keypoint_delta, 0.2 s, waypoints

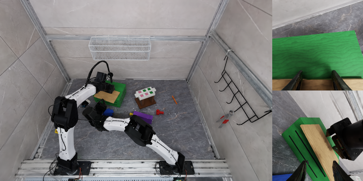R -244 751 525, -4 21 98, 58 -79 19, 44. L -192 756 668, 25 76 60, 93 0 -38, 50. Camera 877, 1 76 65, 100 -1 0

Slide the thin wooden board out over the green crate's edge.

R500500500500500500500500500 L496480499503497504494496506
